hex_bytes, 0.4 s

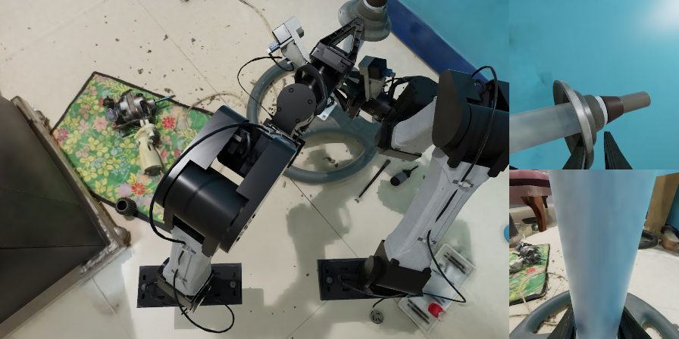R 206 636 397, -77 9 63, 63 1 78, 36. L 177 425 363, 54 -36 76, -20 -93 -29, 17. Camera 859, 2 96 26, 100 -2 0

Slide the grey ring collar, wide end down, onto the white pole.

7EA7EE6DA8017FF7F64AA82370A75C8BE8047FF8FE
